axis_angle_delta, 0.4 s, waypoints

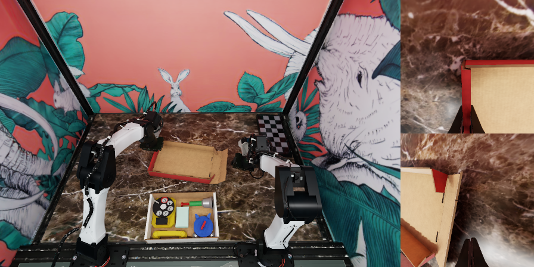R 373 -221 47, 41 48 -78, 6 -86 -50, 0. L 461 153 39, 24 -5 -97, -16 -99 1, 9. Camera -126 -58 870, 64 -1 -77, -1 -100 0

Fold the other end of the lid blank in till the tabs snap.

right position: -0.5 0.4 -2.2; rotation: 0.61 0.62 0.49 3.5
left position: 0.1 0.3 -0.4; rotation: 0.74 -0.17 0.65 0.6; gripper: 0.0
